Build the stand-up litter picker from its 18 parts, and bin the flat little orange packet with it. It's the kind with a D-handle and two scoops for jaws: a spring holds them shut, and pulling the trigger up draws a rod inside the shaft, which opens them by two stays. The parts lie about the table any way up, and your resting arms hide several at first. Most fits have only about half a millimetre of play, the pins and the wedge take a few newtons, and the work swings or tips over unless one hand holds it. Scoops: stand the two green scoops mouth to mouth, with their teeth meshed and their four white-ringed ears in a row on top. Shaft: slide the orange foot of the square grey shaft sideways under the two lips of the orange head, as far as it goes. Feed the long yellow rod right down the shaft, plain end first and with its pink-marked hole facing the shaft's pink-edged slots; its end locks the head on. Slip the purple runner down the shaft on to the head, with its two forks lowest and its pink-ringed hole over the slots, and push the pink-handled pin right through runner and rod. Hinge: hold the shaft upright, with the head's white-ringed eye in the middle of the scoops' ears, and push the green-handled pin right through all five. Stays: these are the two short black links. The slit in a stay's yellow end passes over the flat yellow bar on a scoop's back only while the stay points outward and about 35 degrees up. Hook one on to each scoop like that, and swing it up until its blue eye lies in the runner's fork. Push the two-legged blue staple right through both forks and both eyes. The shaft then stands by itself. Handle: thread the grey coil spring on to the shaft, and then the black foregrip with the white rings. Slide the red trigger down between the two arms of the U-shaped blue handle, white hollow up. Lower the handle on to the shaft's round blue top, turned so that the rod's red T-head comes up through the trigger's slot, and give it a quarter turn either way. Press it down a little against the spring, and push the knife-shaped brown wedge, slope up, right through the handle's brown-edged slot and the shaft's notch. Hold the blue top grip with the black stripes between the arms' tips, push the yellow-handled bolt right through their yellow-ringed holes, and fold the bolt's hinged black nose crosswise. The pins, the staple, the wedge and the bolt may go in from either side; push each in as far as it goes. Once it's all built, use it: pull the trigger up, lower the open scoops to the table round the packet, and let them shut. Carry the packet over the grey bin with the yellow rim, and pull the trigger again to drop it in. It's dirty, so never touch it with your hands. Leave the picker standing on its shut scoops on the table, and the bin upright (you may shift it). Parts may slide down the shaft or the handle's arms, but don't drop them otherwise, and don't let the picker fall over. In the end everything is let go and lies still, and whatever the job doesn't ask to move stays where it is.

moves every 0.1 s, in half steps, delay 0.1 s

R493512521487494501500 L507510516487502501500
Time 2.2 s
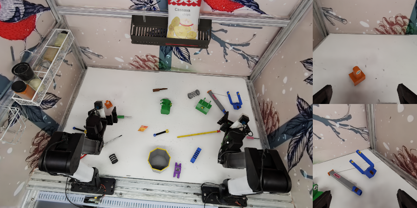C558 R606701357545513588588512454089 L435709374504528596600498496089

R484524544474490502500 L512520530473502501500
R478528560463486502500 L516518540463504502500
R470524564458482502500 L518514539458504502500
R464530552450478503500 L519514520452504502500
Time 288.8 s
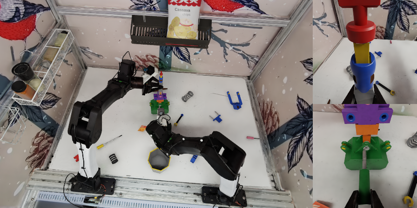C558 R509716362496550586600500505015 L510677389596526506506500400018

R506496506
R506498506
R506500506
R506502506
R506504506
R506504506
R506504506
R506500506
R504498507
R504496507
R505494509
R505494509
R504494507
R503496509
R503498509
R500500508
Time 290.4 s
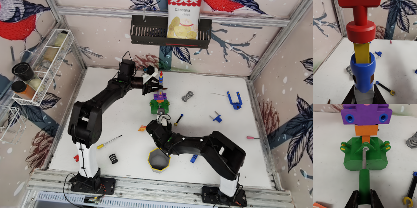C558 R509716362496551586600500504015 L510677389596526506506500400018

R498500507
R496500504
R496502504
R494502503
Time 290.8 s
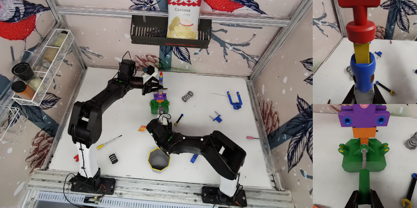C558 R510716363497550586600500504015 L510677389596526506506500400018

R494502503
R496502501
hold
hold
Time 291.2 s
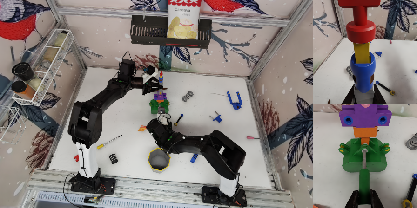C558 R509716363496551586600499505015 L510677389596526506506500400018

hold
hold
hold
hold
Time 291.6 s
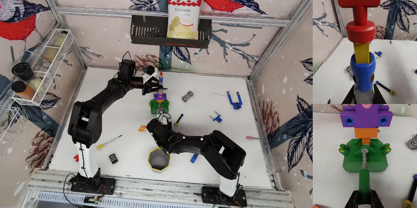C558 R509716363495551586600500505015 L510677389596526506506500400018

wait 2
R501502507 L503502494497502500490
R501502513 L506504489494504500490
R502502520499502499490 L507504487494504500490
R500498523 L507506485492504500490
R500498523 L507506485492506500490
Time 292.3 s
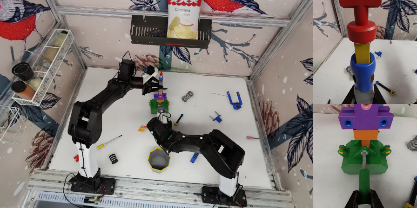C558 R509716366496550586600500505015 L510677389596526506506501400018

R501498521 L507508482489506500490
R501498521 L507508479489506500490
R502498523500500500490 L508508476486508500490
R502498526 L508508476484508498490
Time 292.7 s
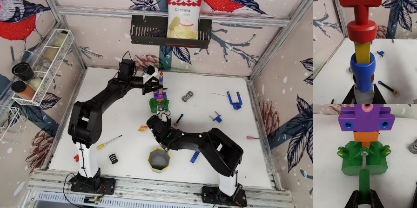C558 R509716368496551586600500505015 L510677390596526508508504400018

R502498526 L508508473482508498490
R502498523 L508508470482510498490
R502500523 L508510468479510498490
R502500526 L508510468479512498490
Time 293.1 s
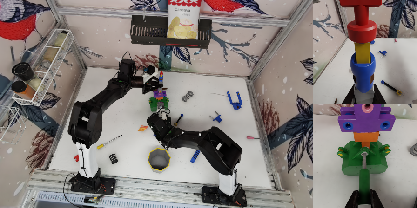C558 R509716370496551586600500505015 L510677391596526510509507401018

R502498523 L508510468479510498490
R504500527 L509510466477512497490
R504500530 L509508466479510498490
R504498530 L509508466479510498490
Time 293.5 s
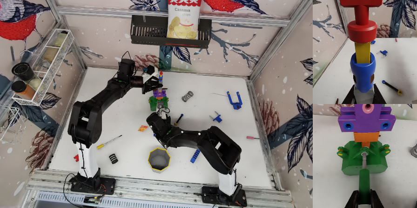C558 R508716371496550586600499505015 L510677392596526511509508401018

R505498526 L511508465476512498490
R508498520 L511510462475512497490
R508498520 L511510462475512497490
R508498520 L511510462475512497490
R508498520 L511510462475512497490
R508500520 L511510462475512497490
R507498519 L511510462475512497490
R507498519 L511510462475512497490
R507498519 L511510462475512497490
R507498519 L511508462475512497490
R507498519 L511510462475512497490
R508498520 L511510462475512497490
R507498519 L511510462475512497490
R507498519 L511510462475512497490
R507498519 L511510462475512497490
R508498520 L511510459473514498490
R507496521496502501490 L512510458473514498490
R508494523494504503490 L512512458473514498490
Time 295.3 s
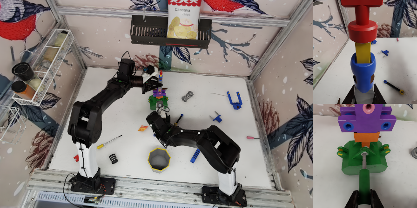C558 R508716372496551586600499505015 L510676392596526512510509401018

R508494523494504503490 L514512456472514497490
R508494523496504504490 L516512454470516498490
R508494523496504507490 L516514454470516498490
R509494521498504507490 L517514451469516497490
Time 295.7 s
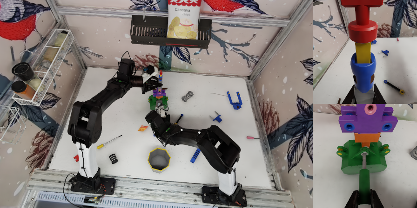C558 R508716372498553585600496505015 L509676392596526512510509401018

R509494524498504507490 L518514449468516498490
R509496521500504508490 L517516451469516497490
R509496521503504509490 L514514451469516497490
R509496521505504509490 L512514452469516497490
R509498521505504509490 L511516451469516497490
R509500521508504509490 L511516451469516497490
R509500521511504509490 L511516451469516497490
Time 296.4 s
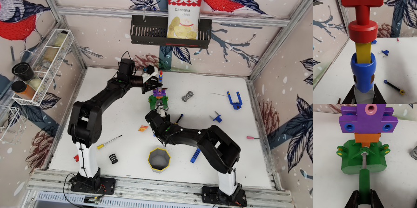C558 R508716373497553585600496505015 L509676392596526512510509401018

R509500521511502509490 L514516451469516497490
R508500520513502507490 L515516449468516498490
R508500520511502506490 L517516451468516498490
R508500520511504506490 L518516449468516498490
